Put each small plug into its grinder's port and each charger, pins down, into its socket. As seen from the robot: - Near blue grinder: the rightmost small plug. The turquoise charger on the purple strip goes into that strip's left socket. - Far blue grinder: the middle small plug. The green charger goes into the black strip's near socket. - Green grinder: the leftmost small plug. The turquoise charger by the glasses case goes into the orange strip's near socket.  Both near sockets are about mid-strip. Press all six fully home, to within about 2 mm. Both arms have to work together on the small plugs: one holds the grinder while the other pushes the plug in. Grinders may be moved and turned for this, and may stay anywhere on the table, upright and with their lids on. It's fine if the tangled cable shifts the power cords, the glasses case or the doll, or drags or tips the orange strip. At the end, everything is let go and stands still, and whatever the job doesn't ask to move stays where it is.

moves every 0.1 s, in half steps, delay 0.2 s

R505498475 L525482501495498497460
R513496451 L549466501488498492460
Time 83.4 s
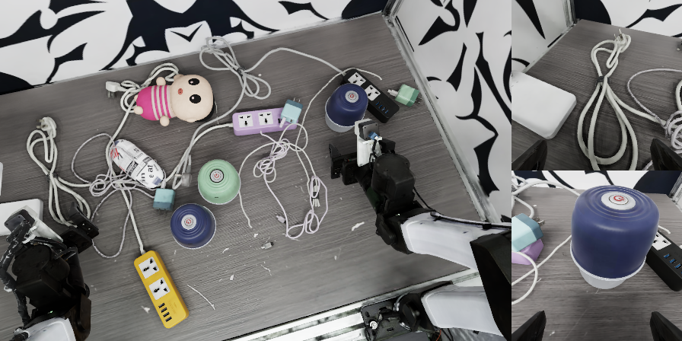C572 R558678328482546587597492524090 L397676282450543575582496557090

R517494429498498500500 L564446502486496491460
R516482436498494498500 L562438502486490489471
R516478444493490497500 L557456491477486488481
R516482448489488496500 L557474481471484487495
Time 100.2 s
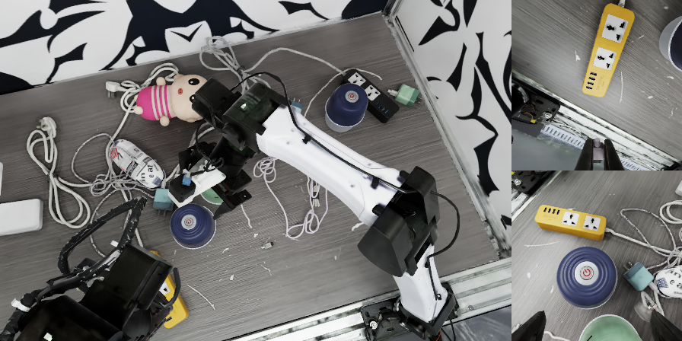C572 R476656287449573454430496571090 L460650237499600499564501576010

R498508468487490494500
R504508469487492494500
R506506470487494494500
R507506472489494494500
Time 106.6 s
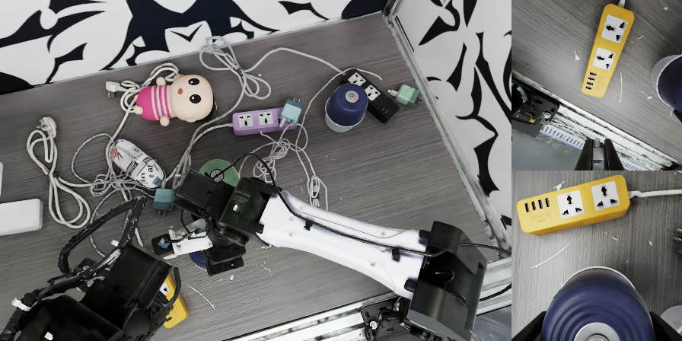C572 R479668266463591482468506595083 L460650237499600499564501577010

R479460496508562521490
R479460498508562521490
R480460500508564521490
R480458500508564521490
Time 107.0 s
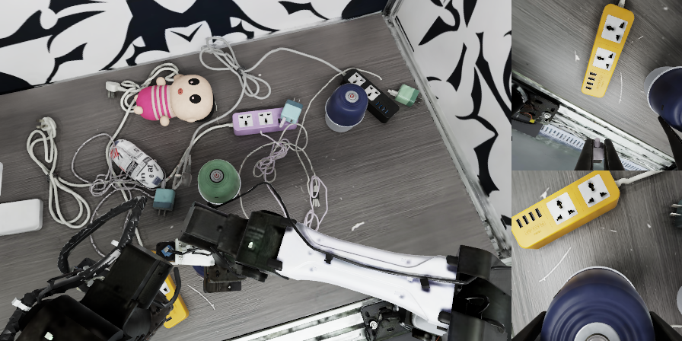C572 R481668261461592494491503600083 L460650237499600499564501577010

R482458500508564521490
R484458499508564521490
R485460499508566521490
R490462500510566520490
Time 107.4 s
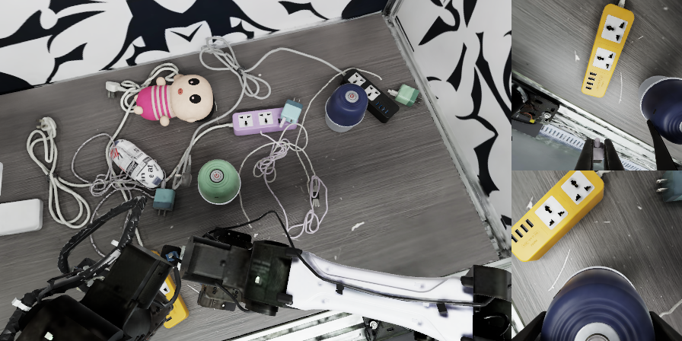C572 R483668256462592508521500598083 L460650237499600499564501577010

R494464499510566518490
R500466500509566517490
R502468502509568517490
R500466502511568516490
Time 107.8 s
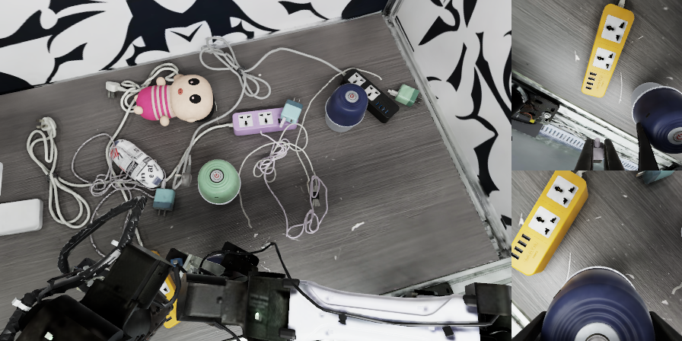C572 R484667252464592519544499590083 L460650237499600499564501577010

R498464502511568516490
R494464501513568516490
R494474501513568514490
R500482502514568509490
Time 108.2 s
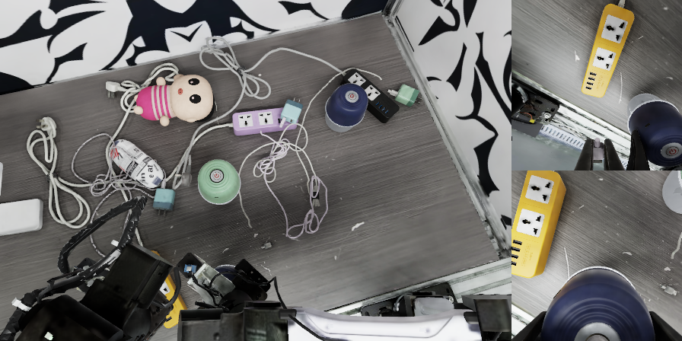C572 R488666247471591530569498572083 L460650237499600499564501577010

R506486501514568508490
R509484502515568505490
R513484502515566505490
R515484501515566505490
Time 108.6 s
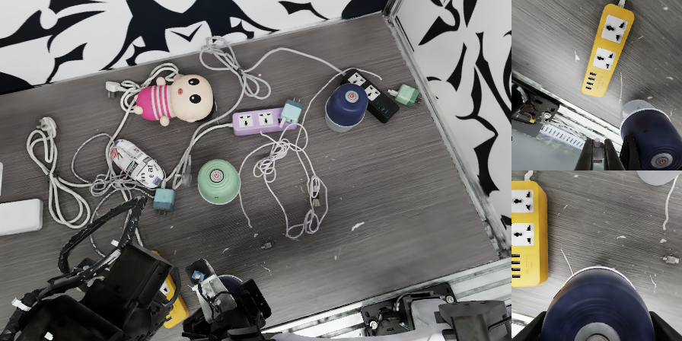C572 R488665243479591537585498553083 L460650237499600499564501577010

R519486502517562505490
R521490504518560500490
R520498508518550500490
R517506513518540499490
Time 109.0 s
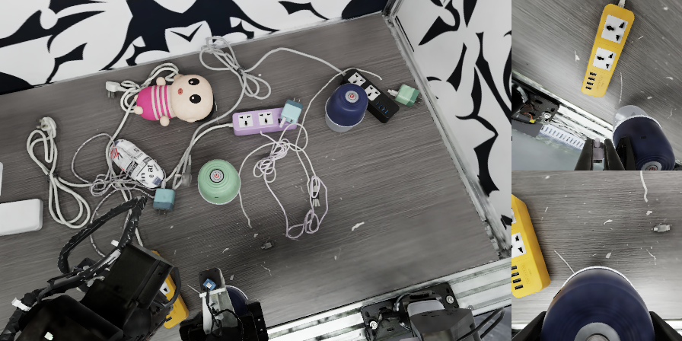C572 R489665238491591541598500522083 L460650237499600499564501577010

R516510519518526499490
R508508523518516499490
R504506522516508499490
R502508522516504497490
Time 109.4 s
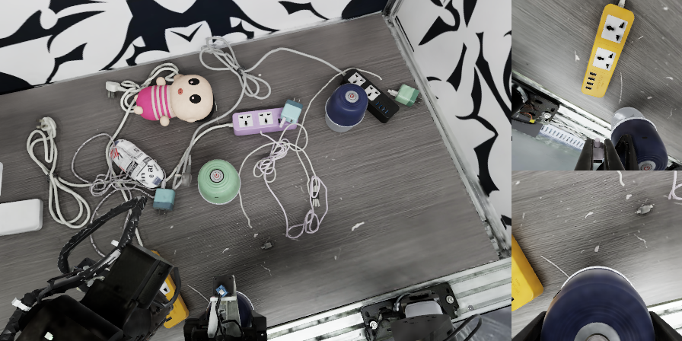C572 R491667236499590543600499503083 L460650237499600499564501577010

R502514522517500495490
R502518522517500495490
R504520522517498495490
R502514522516498497490
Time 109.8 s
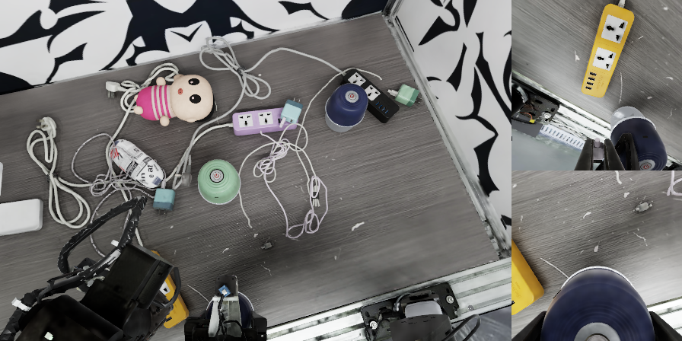C572 R491668236500590543600500500083 L460650237499600499564501577010

R500508522516498497490
R498502523516498497490
R500500522516498497490
R500500522516498497490
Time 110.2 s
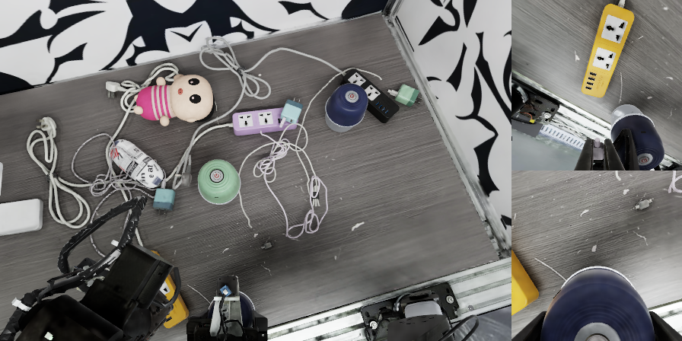C572 R492670236500590543600499500083 L460650237499600499564501577010

R500500522516498497490
R500500522516498497490
R501500518514498497490
R503498514509500496490
R503498507506500497490
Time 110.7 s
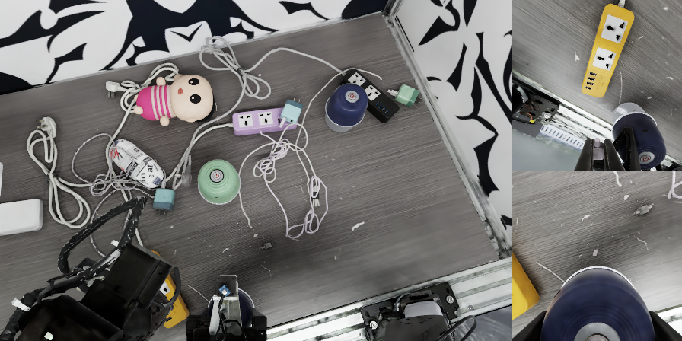C572 R491670237500588547600499501083 L460650237499600499564501577010

R505498503
R504498501
R504498501
hold
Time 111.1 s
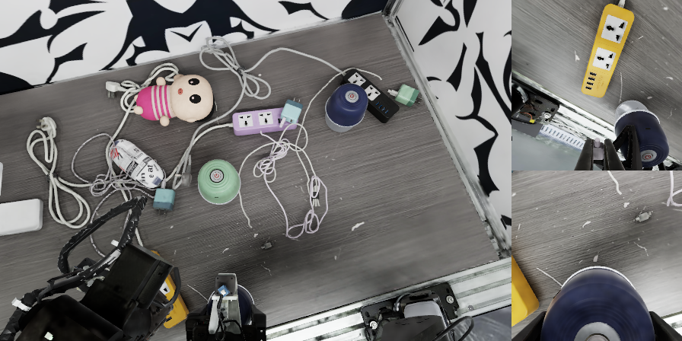C572 R491670239500587550600499501083 L460650237499600499564501577010

hold
hold
hold
hold
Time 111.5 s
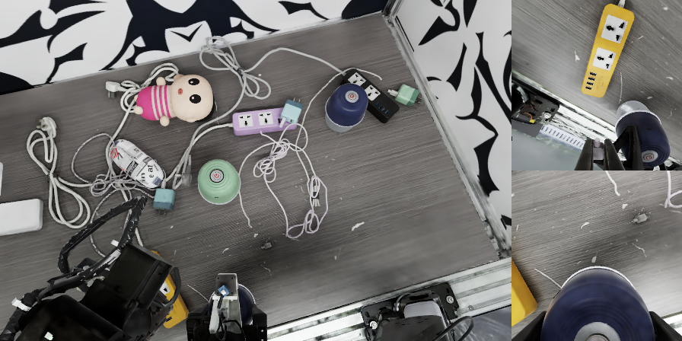C572 R492670239501587550600498501083 L460650237499600499564501577010

hold
hold
hold
R497488494498500502514
R497476493498500502508
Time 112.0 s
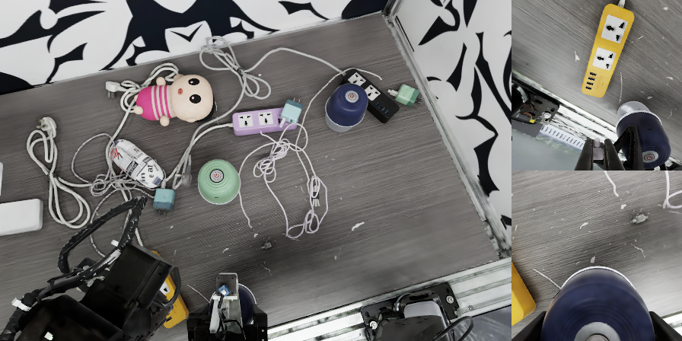C572 R492670239502586550600498501083 L460650237499600499564501577010

R497448486500500502507
R499428476
R504432471508492500500
R513444471516488499500
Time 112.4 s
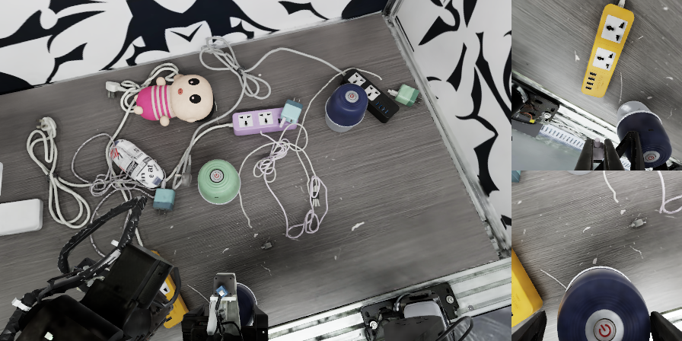C572 R491664239501586551600499501089 L460650237499600499564501577010

R522478479528482497500
R520494488535480499500
R517502493540476505500
R513502495540474508500
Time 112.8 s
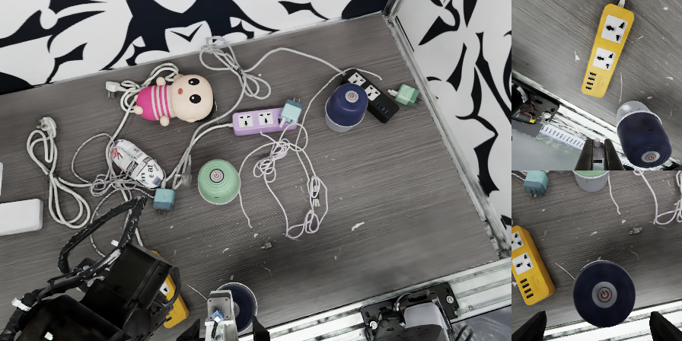C572 R491655234495581559600499509089 L460650237499600499564501577010

R505494493540474517500
R498492492539472521500
R497492493538472525500
R496494491538472525500
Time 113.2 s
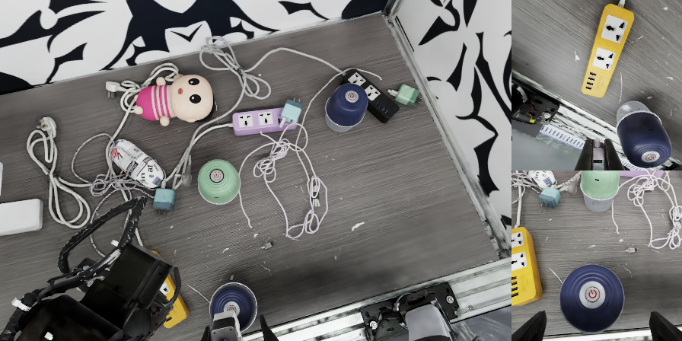C572 R495657233487565575597493523089 L460650237499600499564501577010

R494492489536472530500
R494492489536472530500
R493500495532472530500
R490504502530474529500
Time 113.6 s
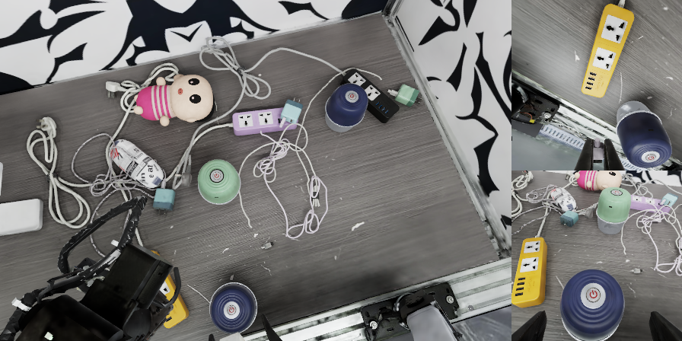C572 R496657232470546584593493537089 L460650237499600499564501577010

R482516512523480526500
R474524515517486523500
R470528516510490520500
R476516511503494518500
